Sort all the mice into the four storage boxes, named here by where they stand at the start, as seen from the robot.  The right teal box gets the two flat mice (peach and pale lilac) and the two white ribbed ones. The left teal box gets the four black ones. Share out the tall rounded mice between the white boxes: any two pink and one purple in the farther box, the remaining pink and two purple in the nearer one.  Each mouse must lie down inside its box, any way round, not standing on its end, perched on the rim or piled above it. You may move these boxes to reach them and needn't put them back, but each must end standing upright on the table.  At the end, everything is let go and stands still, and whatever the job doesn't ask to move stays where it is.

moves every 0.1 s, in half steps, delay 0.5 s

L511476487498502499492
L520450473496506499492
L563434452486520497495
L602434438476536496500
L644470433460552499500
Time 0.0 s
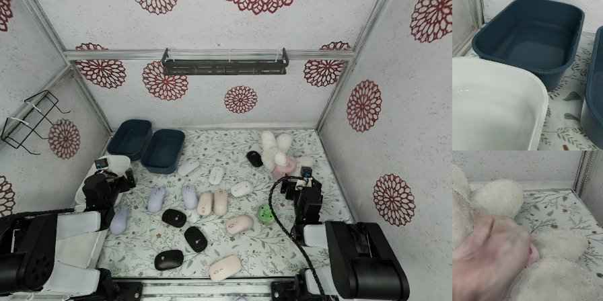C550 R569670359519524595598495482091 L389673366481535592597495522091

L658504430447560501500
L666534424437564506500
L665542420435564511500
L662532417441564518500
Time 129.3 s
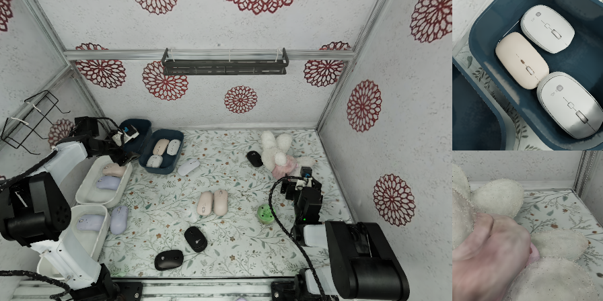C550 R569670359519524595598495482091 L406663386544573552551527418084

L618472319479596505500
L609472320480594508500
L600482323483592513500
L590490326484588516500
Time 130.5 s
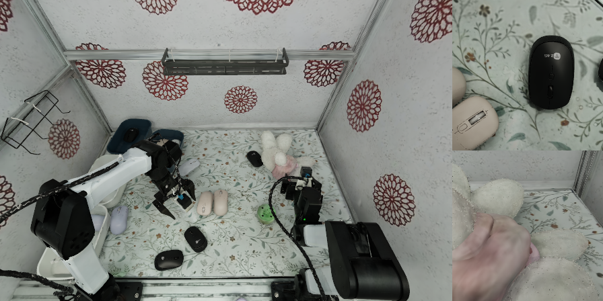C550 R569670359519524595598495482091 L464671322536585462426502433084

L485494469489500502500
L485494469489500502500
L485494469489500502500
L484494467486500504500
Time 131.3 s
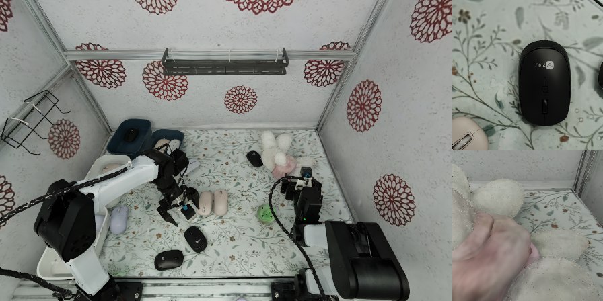C550 R569670359519524595598495482091 L465675321535586463424503435084

L484494467486500504500
L484494467486500504500
L484494467486500504500
L484494467486500504500
L484494467486502504500
L484492467488502504500
L488492473490502503500
L491492478491500501500
L492492480494500500500
L492492480494500500500
L492490480494500500500
L493488483
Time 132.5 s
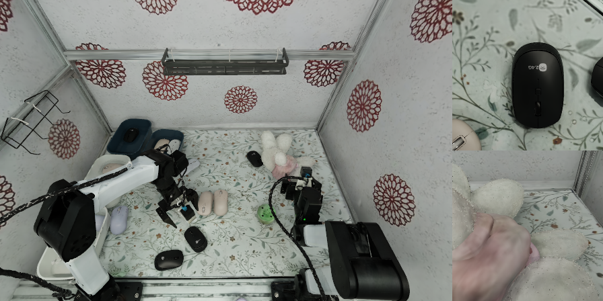C550 R569670359519524595598495482091 L464676320534586461424500435084

L493488483
L504510472487500494500
L514530460483500488500
L525550453478500484500
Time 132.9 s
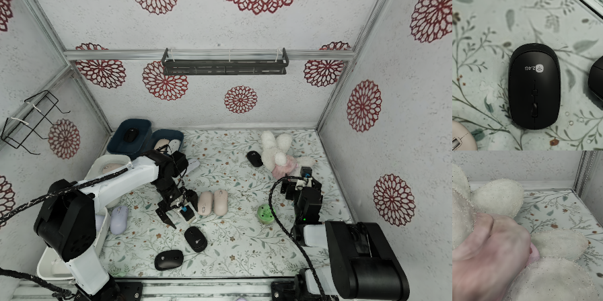C550 R569670359519524595598495482091 L464676319533586460424499435084

L536558457479500482500
L533542471484500484500
L529542476488498487500
L526536481491496489500
L522538480491496490500
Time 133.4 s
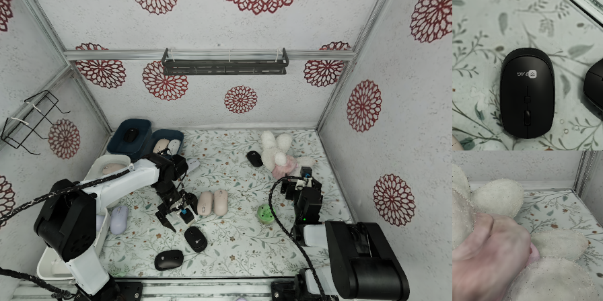C550 R569670359519524595598495482091 L464680315535583456424497435084

L517536481492496493500
L516530484491498495500
L514524484493498495500
L512520483492498497500
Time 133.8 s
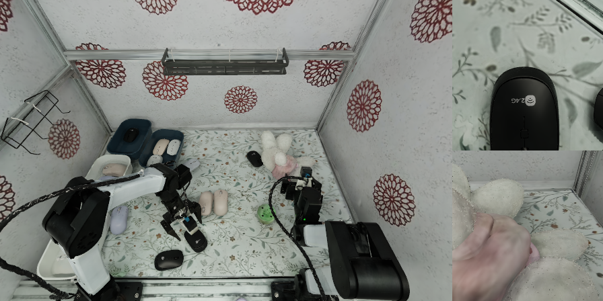C550 R569670359519524595598495482091 L467688312538579453423499436084

L508518482491498497500
L508518484491498497500
L508520484490496499500
L507518481490498499500
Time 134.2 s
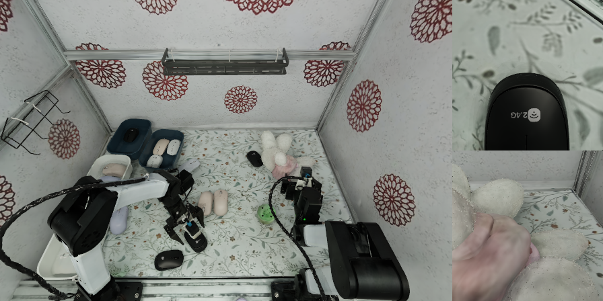C550 R569670359519524595598495482091 L469693311540579453423500436084

L504510482490498499500
L503506484490498499500
L501502484490498499500
L501502484490498499500
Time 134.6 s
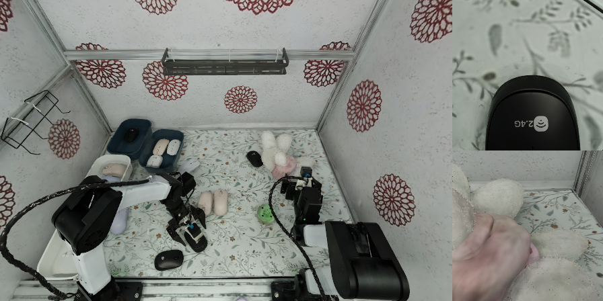C550 R569670359519524595598495482091 L470696310540579453424500435084

L500502483490498499500
L500502481490498499500
L500502481490498499500
L500500483490498499500
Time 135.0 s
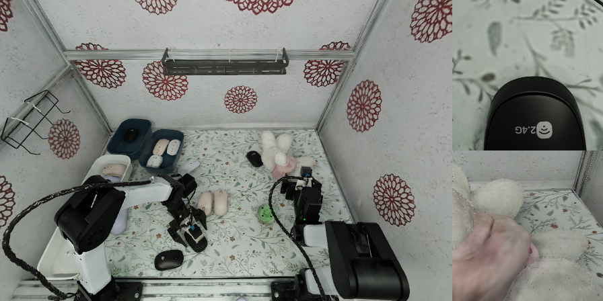C550 R569670359519524595598495482091 L471697310540579453424501435084

L500498483490498499500
L500498483490498499500
L500498483490498499500
L500498483490498499500
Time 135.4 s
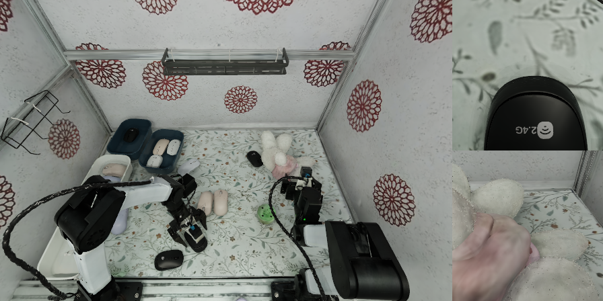C550 R569670359519524595598495482091 L471697310540579453424501435084

L501498484490498499500
L501498484490498499500
L501498485490498499500
L500498487492500499500
L498500487492500499500
L498500487492500499500
L498500487492500499500
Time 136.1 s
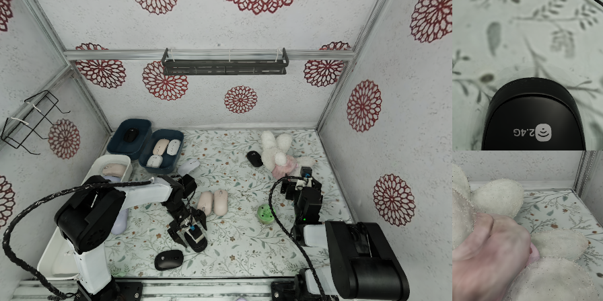C550 R569670359519524595598495482091 L471697310541578453424501435084

L498500487492500499500
L498500487491500501500
L498500489493500502500
L498500489493500502500
L498500489494500500500
L498500489494500500500
L498500489494500500461
